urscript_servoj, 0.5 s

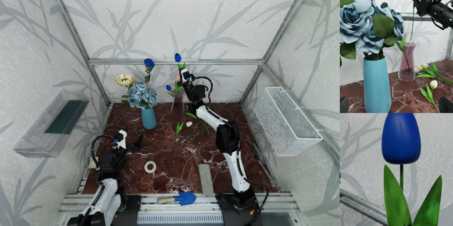R joints 26 136 119 51 -2 -19, 603 -14 430, 75 39 54, 26 -92 29, 3. L joints 8 48 7 49 33 -4, 290 243 240, 88 -46 10, -46 -89 0, 95. Camera -104 56 882, 64 -1 -77, -1 -100 0
servoj([0.4483, 2.3806, 2.0852, 0.8830, -0.0313, -0.3376]) # right
rq_move(247) # right
servoj([0.1310, 0.8391, 0.1211, 0.8489, 0.5845, -0.0752]) # left
rq_move(1) # left

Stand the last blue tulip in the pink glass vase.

servoj([0.4642, 2.4116, 2.1489, 0.9818, -0.0179, -0.3398]) # right
rq_move(255) # right
